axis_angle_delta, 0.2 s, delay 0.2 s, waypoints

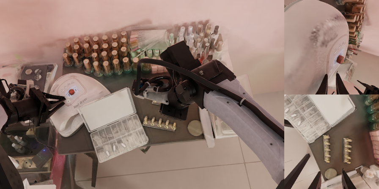R 335 -56 156, 22 24 -95, 94 -31 13, 31. L 410 252 88, 45 -70 -55, 40 -40 83, 12. Camera 42 36 823, 45 -4 -89, -9 -100 0

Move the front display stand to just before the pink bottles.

right rotation: 0.75 0.32 0.58 0.4; gripper: 3.2
left position: -0.9 2.9 8.0; rotation: 0.29 -0.95 -0.13 5.7; gripper: 1.2
